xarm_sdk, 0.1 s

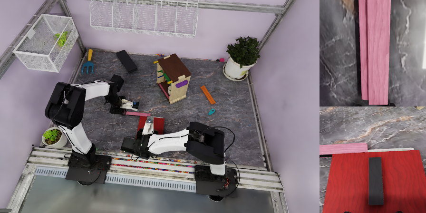R 174 36 56, 79 2 -62, -3 -100 -6, 38. L 284 198 16, -1 -23 -97, -100 2 0, 21. Camera -160 -30 888, 50 3 -87, 10 -100 2
right.set_servo_cartesian([174.4, 36.1, 55.9, -174.2, -51.6, -6.3])
right.set_gripper_position(365)
left.set_servo_cartesian([284.5, 197.8, 16.3, 179.9, -13.1, -91.1])
left.set_gripper_position(202)

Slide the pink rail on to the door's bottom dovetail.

right.set_servo_cartesian([177.9, 29.3, 46.1, -179.7, -52.7, -1.9])
right.set_gripper_position(361)
left.set_servo_cartesian([284.4, 197.4, 16.3, 179.9, -13.1, -91.0])
left.set_gripper_position(152)
